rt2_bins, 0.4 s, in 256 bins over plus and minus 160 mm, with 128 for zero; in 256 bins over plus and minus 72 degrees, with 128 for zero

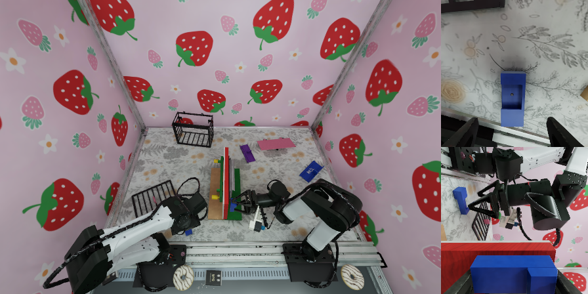R 156 4 157, -13 99 0, 0 0 100, 72. L 107 209 56, 11 5 -99, 34 -94 -1, 70. Camera -117 65 878, 62 -1 -78, -1 -100 0

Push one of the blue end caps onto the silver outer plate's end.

0 131 130 129 128 128 128 170 128 128 128 128 128 128 61
